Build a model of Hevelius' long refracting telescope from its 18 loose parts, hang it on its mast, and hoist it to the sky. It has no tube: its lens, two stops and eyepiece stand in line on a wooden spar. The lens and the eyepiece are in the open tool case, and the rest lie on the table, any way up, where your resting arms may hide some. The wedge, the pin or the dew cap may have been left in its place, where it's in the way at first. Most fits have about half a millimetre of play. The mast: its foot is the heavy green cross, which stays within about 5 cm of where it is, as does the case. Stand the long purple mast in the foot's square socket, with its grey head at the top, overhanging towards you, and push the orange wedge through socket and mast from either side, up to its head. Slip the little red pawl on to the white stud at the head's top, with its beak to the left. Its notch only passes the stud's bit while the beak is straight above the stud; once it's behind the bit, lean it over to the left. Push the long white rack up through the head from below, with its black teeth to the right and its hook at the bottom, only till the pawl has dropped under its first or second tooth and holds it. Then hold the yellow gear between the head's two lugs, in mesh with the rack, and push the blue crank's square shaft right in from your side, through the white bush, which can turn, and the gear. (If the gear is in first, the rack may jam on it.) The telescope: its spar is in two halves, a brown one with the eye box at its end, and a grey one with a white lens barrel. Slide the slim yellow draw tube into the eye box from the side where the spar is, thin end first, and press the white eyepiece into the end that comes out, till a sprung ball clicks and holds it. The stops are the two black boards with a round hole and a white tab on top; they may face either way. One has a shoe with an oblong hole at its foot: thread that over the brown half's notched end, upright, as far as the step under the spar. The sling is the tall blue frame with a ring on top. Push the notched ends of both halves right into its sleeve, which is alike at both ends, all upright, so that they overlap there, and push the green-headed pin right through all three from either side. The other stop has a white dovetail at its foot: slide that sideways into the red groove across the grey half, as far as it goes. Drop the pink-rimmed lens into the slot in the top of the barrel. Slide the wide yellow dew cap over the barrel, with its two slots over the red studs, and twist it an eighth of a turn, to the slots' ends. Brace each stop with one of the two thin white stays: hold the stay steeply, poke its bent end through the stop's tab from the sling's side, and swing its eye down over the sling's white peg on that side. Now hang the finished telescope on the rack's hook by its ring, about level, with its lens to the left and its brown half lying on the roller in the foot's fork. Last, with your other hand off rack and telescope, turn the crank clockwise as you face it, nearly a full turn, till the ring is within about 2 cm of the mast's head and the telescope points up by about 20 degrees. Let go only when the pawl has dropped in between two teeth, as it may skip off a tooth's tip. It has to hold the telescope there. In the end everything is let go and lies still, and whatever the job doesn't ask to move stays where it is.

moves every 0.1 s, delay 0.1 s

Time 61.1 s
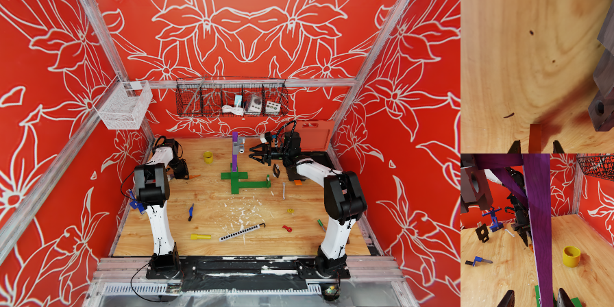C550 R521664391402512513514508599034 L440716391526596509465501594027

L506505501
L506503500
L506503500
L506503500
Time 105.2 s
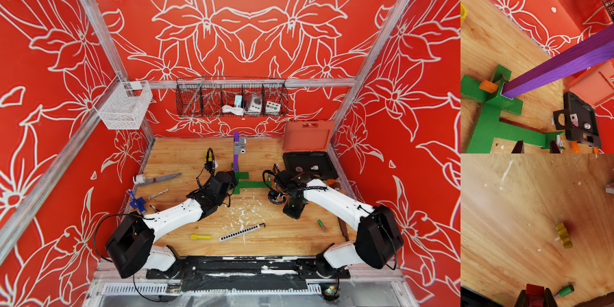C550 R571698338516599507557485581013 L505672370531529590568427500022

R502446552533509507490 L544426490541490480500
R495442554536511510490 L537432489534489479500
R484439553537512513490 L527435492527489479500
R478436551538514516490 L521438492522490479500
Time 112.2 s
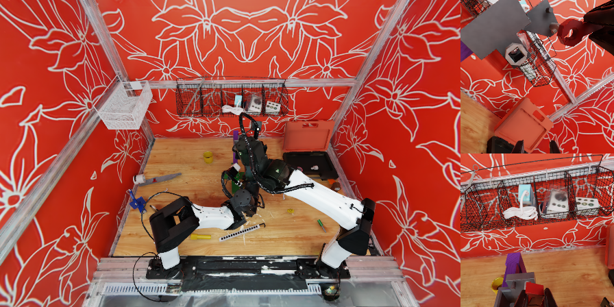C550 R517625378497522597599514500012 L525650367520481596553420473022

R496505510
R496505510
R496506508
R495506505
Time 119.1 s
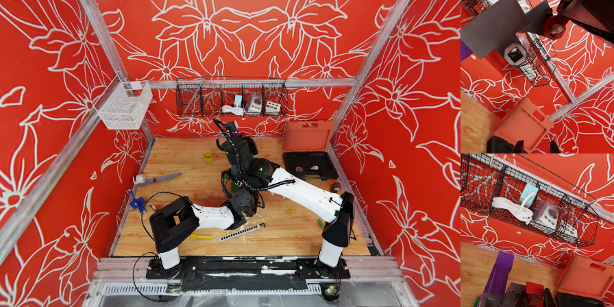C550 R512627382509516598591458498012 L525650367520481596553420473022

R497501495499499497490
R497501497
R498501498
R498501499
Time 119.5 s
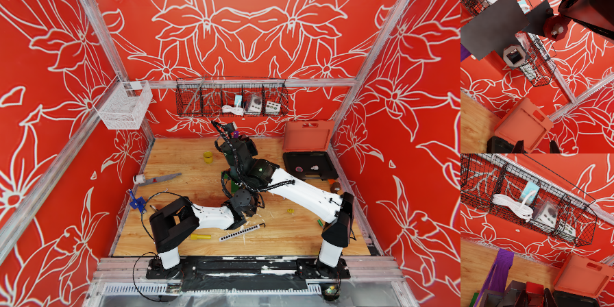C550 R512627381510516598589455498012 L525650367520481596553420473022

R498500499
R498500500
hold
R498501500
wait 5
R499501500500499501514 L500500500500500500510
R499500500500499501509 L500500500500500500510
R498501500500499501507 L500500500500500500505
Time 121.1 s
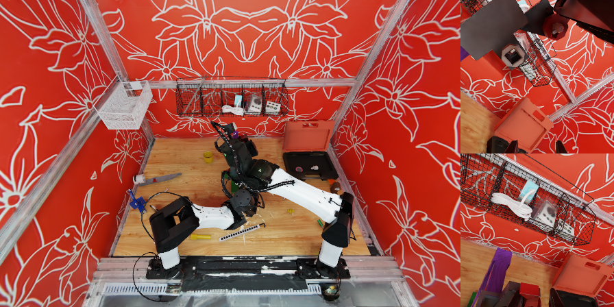C550 R512627381511516598589454498021 L525650367520481596553420473031

R497497491
R496495481
R505493479498499501500
R515491478496499501500
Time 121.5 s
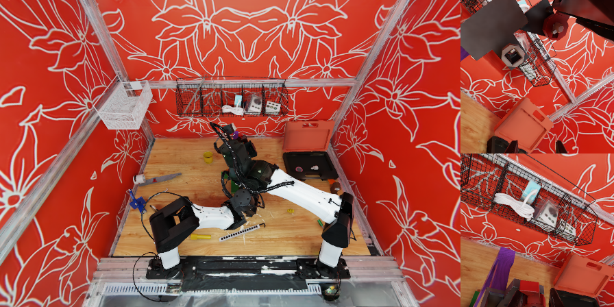C550 R510628378508517598589454500021 L525650367520481596553420473031

R536490486493500502500
R549492492491500502500
R563500497486498503500
R571509498482497504500
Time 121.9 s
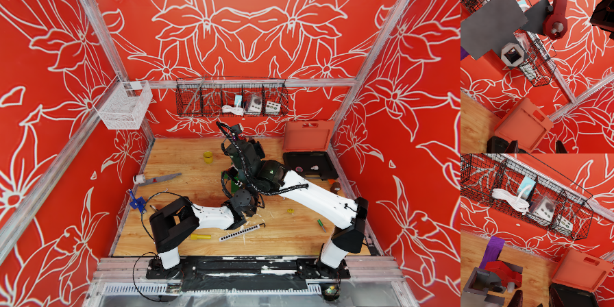C550 R522624376507523597590457503021 L525650367520481596553420473031

R571519497480495506500
R567526494478493507500
R561533493478492509500 L509505496499503507500
R556537493478491511500 L519510492498505514500
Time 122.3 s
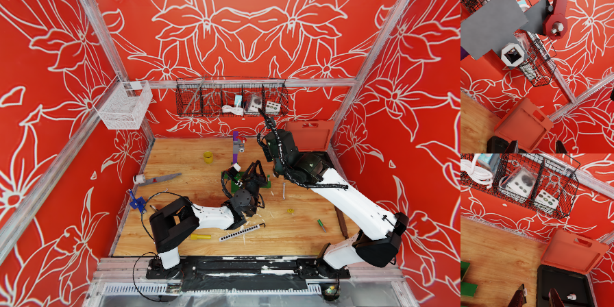C550 R549627377505539592593465510021 L526650367520481596553420473031

R546540493480491512500 L529519486496509526500
R538538492482491512500 L536524482496512534500
R524533493486490511500 L536526479495515540500
R517529494489491510500 L533524478495516542500
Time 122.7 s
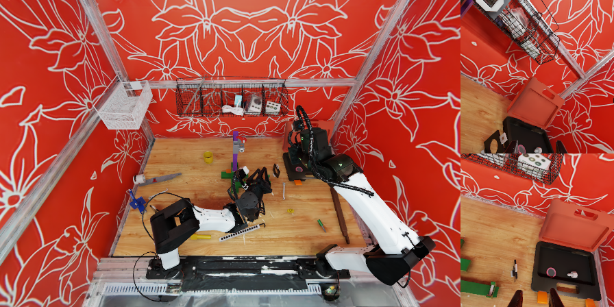C550 R567637377499554584596478515021 L535660362534495594571436471031

R504519494493491507500 L529521477495518541500
R497508495496493505500 L526522476494519541500
R493500497499494503500 L521527475493521542500
R495497497500496502500 L518530474492522542500
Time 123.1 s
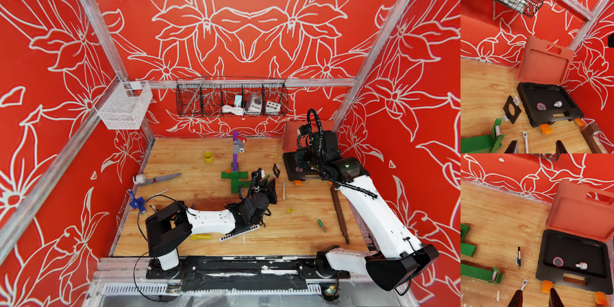C550 R569643376491559580596484522021 L543668355548519586585464460031

R498497498 L513531473491523541500
R499497498 L509531472490524540500
R500497498 L503532472489525539500
R501498499 L499534473487526539500
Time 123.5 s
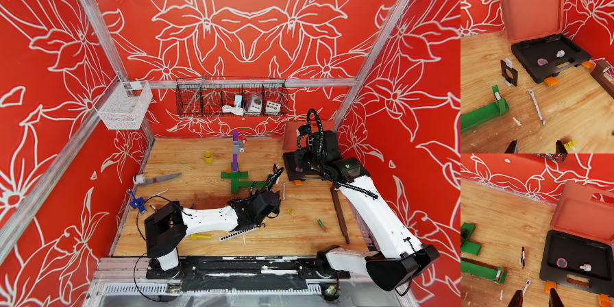C550 R568642375489559580596485524021 L547678347554548569582491443031

L494538472485527538500
L491544471484527538500
L484549469482528538500
L478548470480527537500
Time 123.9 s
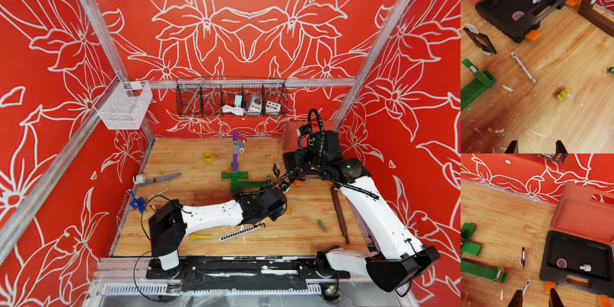C550 R569642375489559580596485524021 L548687338549574546563506423031

L474543473480525532500
L471539475480523528500
L472535478483520522500
L475531482485516518500
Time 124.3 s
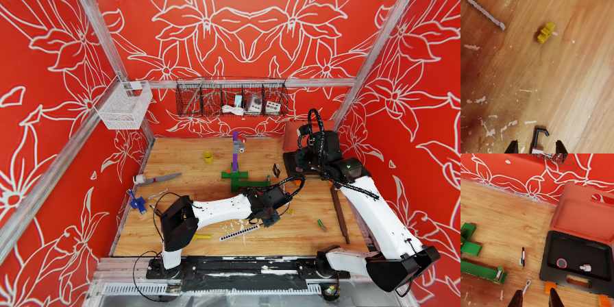C550 R569642375489559580596485524021 L541700330532593520543505410031

L484519489490511511500
L492509495494506506500
L497501501497503503500
L499499503
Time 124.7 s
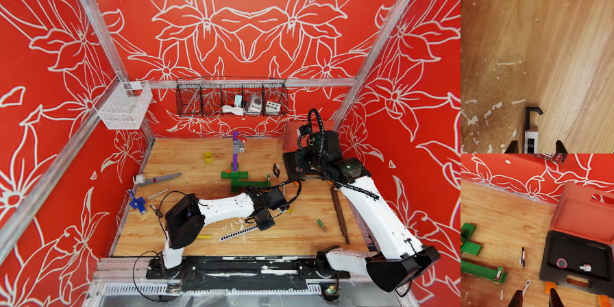C550 R569642375489559580596485524021 L537705326525596509535500406031

L500498505
L499499505
L499499505
L499500502
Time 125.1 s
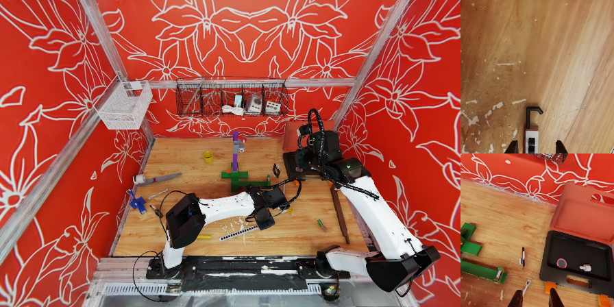C550 R569642375489559580596485524021 L537705327524597509534500406031

hold
hold
hold
hold
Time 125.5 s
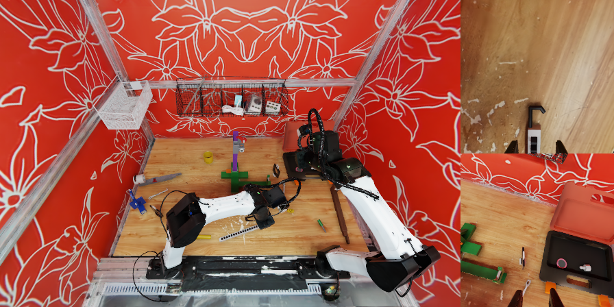C550 R569642375489559580596485524021 L537705327524597508534500406031

L489500496499500504500
L477500492498500509500
L463500488496501514500
L454498485495501517500
L452495485496501517500
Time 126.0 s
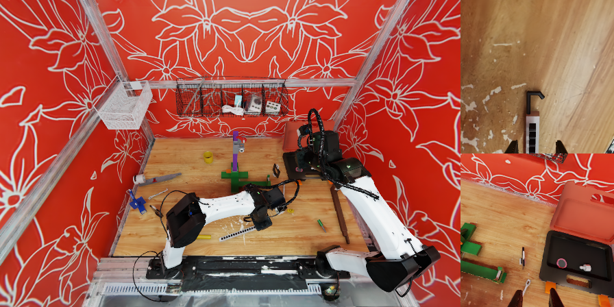C550 R569642375489559580596485524021 L530706324513599503533499406031

L449493485496500518500
L446491484496500518500
L444492484496500519500
L445495485496501518500
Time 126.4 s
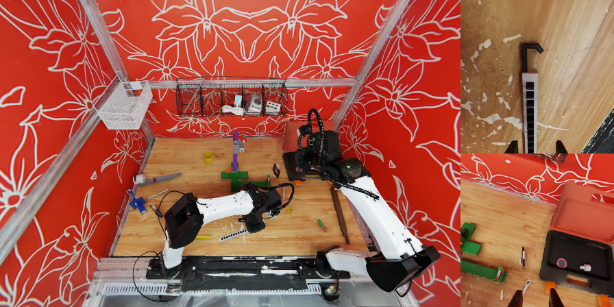C550 R569642375489559580596485524021 L519705320498600498533499406031

L451497487497501516500
L457497489497501514500
L463497490498501512500
L471496493499500509500
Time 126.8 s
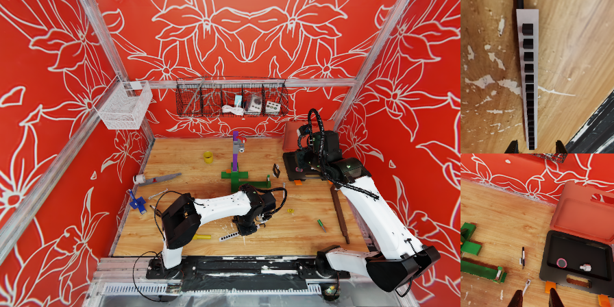C550 R569642375489559580596485524021 L509706317485599493532498405031

L474496493500500507500
L476496494500500506500
L476496494500500506500
L476496495500500506500
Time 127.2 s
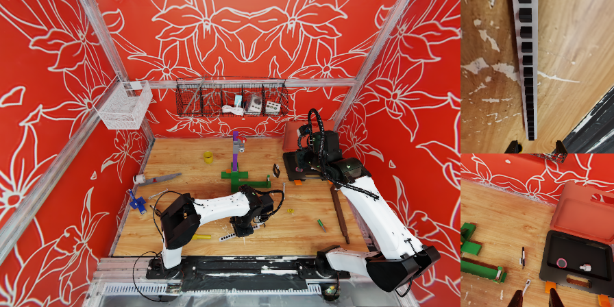C550 R569642375489559580596485524021 L506706315481598492532498405031

L476497495500501507500
L476497495500501507500
L479496496500500506500
L481496496500500505500
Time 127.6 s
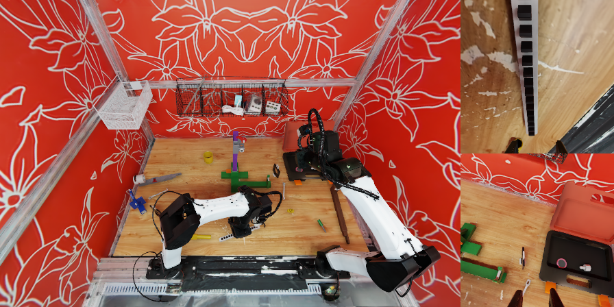C550 R569642375489559580596485524021 L503707315478597491532498405031

L483495497500500504500
L484495497501500504500
L485495497501500503500
L485495497501500503500
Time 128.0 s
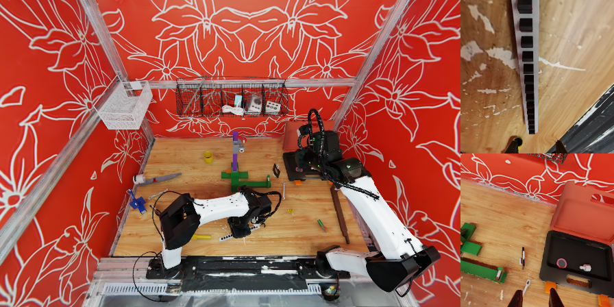C550 R569642375489559580596485524021 L502707315477597491532499405031

L488495497
L492497499
L496500500
L498501500
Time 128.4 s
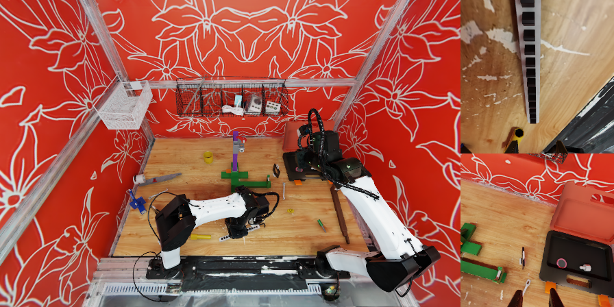C550 R569642375489559580596485524021 L499705314475597492532500405031

hold
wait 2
L499507500
L497513501499500501500
L496520502
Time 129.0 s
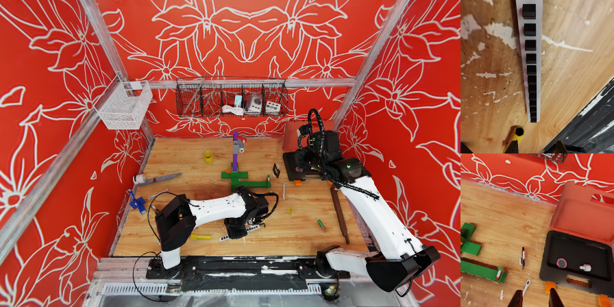C550 R569642375489559580596485524021 L498706313473596491532500405031

L499522504500500500500
L502519504
L504518503
L504518503
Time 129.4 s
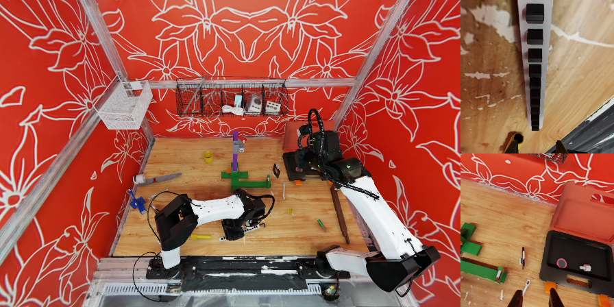C550 R569642375489559580596485524021 L496710314473596491533500406031

L503519502
L503517502
L504517502
L503517502
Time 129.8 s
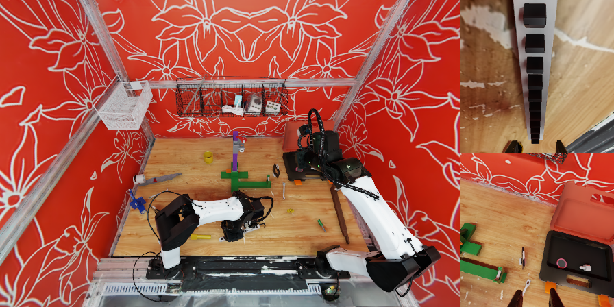C550 R569642375489559580596485524021 L495714313473596491533500405031

L503517502
L503515502
L504512502
L504510503
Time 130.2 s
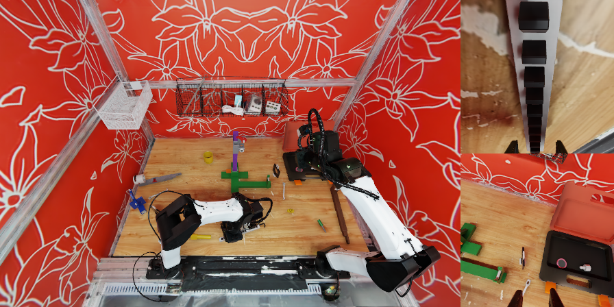C550 R569642375489559580596485524021 L495716313473596491533500405031

L503509502
L503508502
L503508501
L503508501
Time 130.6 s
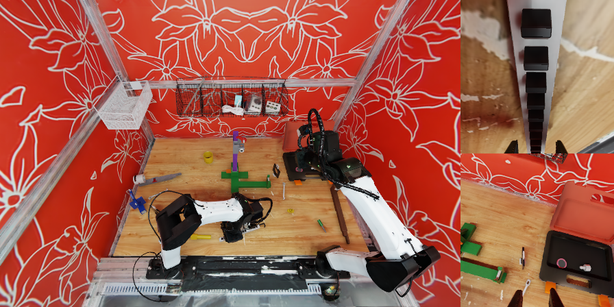C550 R569642375489559580596485524021 L495717313474596491533500405031

L503506501
L502503501
hold
hold
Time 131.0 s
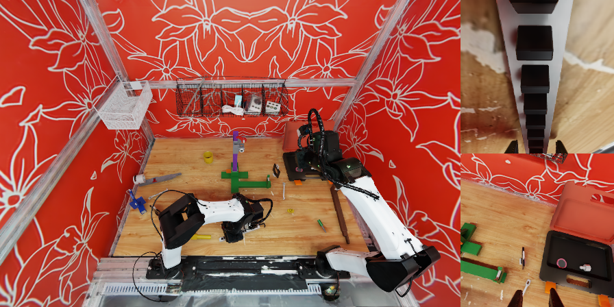C550 R569642375489559580596485524021 L496718314473596491532500405031

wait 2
L499500499
L499500498501501500500
L499500498
L499500498
hold
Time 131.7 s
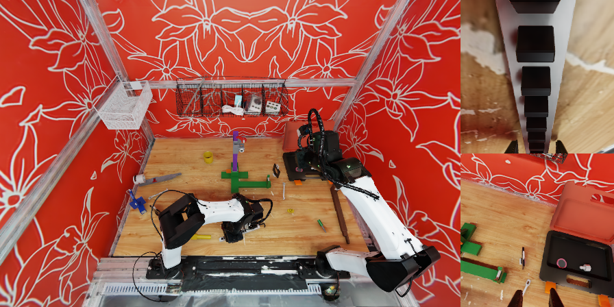C550 R569642375489559580596485524021 L495719314473596491532500405031

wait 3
L501498499
L501498499
L501498499
L501498500
L501498500
hold
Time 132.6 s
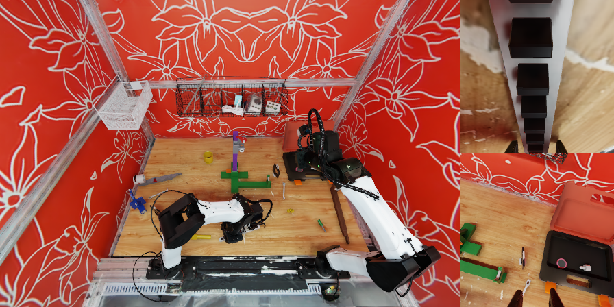C550 R569642375489559580596485524021 L495719314473596491531500405031

hold
hold
L500500500500500500469
L500500500500500500469
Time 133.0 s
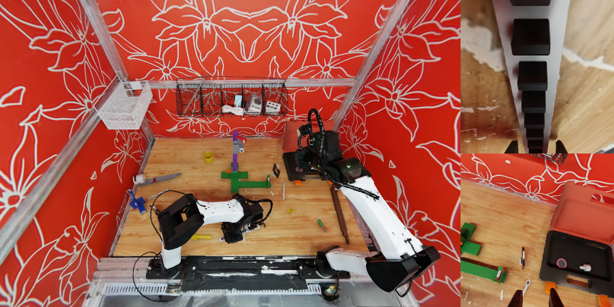C550 R569642375489559580596485524021 L495718314473596492531501405016

L500500500500500500485
L500500500500500500485
L500500500500500500485
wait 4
R488506503498496504500
R476512506496492507500
R460521509492486514500
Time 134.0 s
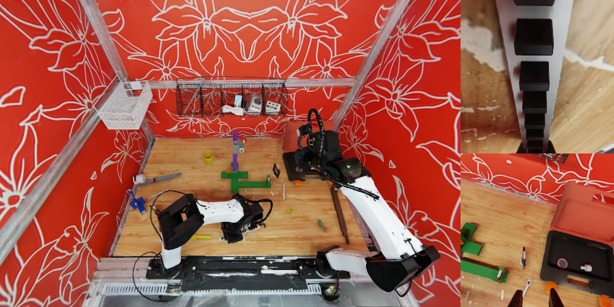C550 R567643375486560579596487526021 L495718314473596492531501405016

R448526512489481519500
R438528510487478525500
R432529506485475528500
R431526499484474530500
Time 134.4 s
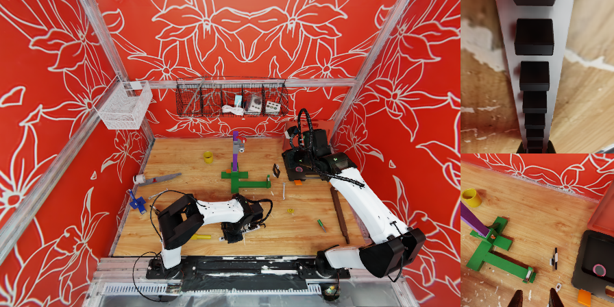C550 R552653379462566565589509544021 L495718314473596492531501405016

R432525494482473531500
R437523488480473531500 L500489500500499499490
R441522483479474531500 L500478501
R450517480480476529500 L501462501495497491490
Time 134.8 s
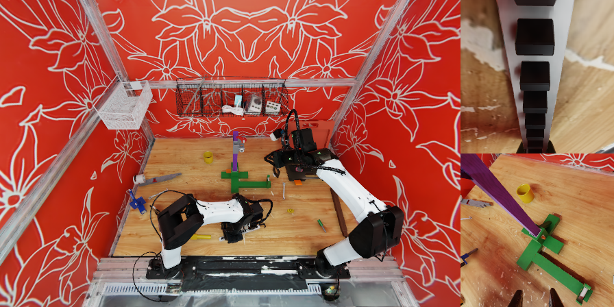C550 R535661379431560540570542558021 L495717313474596492531501405016

R457513478481477526500 L504450502491495484490
R467508480484481523500 L508453509488493473490
R473506481486483519500 L510462515485493465490
R482504484490488513500 L513474523487497460490
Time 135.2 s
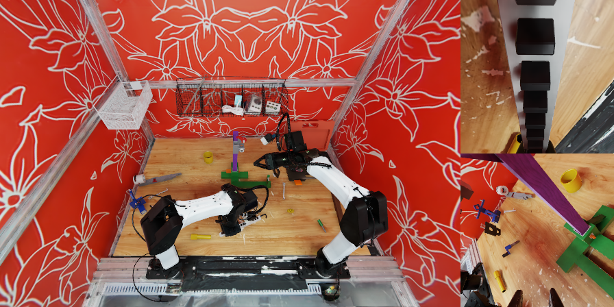C550 R525664375414548517548564560021 L495703318497599486538488408016

R488503488494492509500 L518481528489500456490
R493503491496495505500 L523485537495504452490
R495505493497496503500 L527484544501506449490
R495507493496497502500 L530483555509507447490
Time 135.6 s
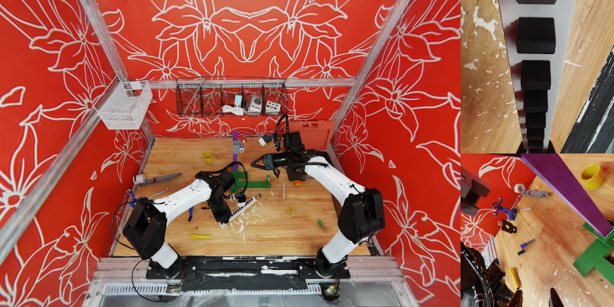C550 R523663374411543512541569560021 L495700328535591479536466413016

R496507493497497502500 L531481562515508446490
R497508495497498501500 L530483570520510448490
R498506497 L528486575524510450490
R498503499 L525488577527510454490
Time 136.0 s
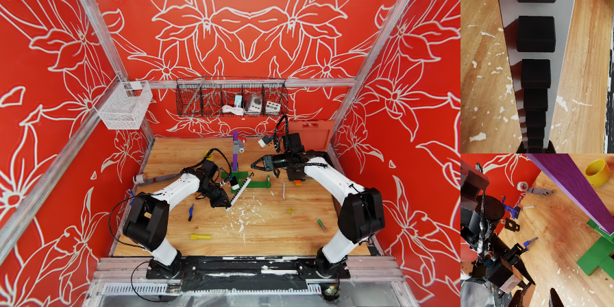C550 R523664372410542509539571559021 L500699348571570489520465409016

R498501499 L523485579531509456490
L520481575531509461490
L518477573532508465490
L514470562528508472490
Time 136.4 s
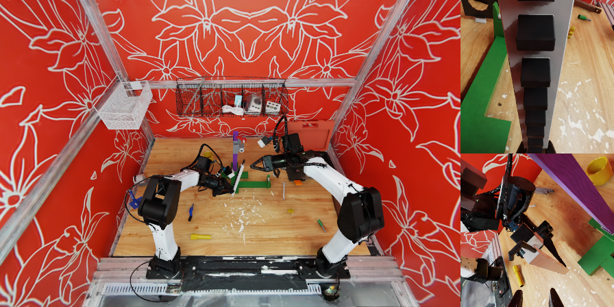C550 R522665372410542509539571559021 L504702369589546499509480402016

L510468551524507477490
L506472532518506483490
L503479518512505487490
L501488509507504491490
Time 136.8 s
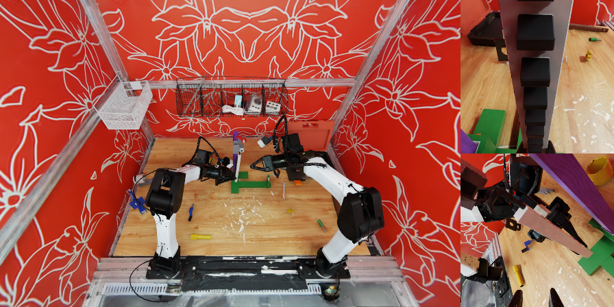C550 R522665372410542509539571559021 L506696380594533503504496400016

L501492507505504493490
L500493507504503493490
L500494507504503494490
L499495506504502495490
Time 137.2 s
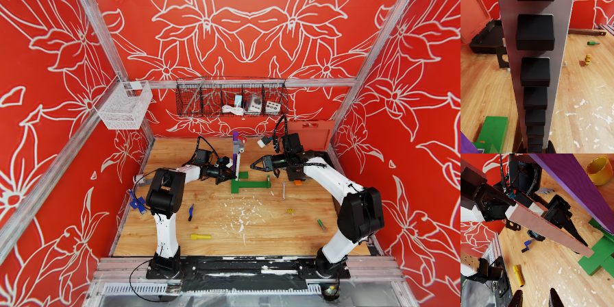C550 R522665372410542509539571559021 L506695380595530502503498400016

L499495504503502496490
L500495502502501497490
L500496501
L499496500
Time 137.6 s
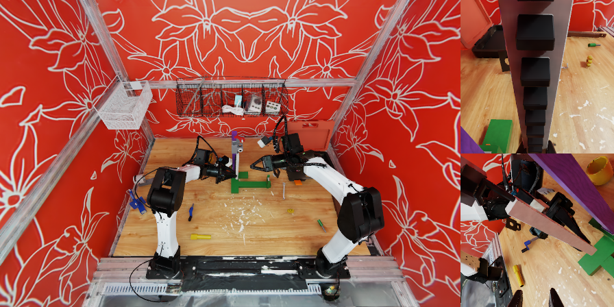C550 R522665372410542509539571559021 L506695382596528502502500400016

L499496499
L499496499
L499496499
L499496499
L499496499
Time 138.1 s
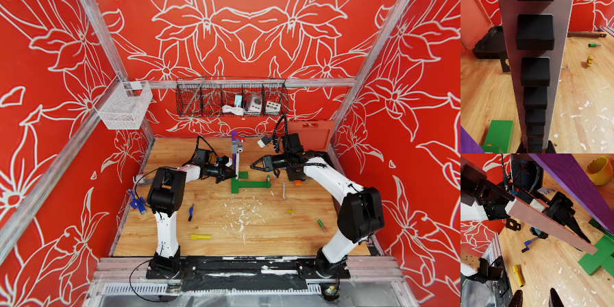C550 R522665372410542509539571559021 L507695382596528502502500400016

L499497499
hold
hold
hold
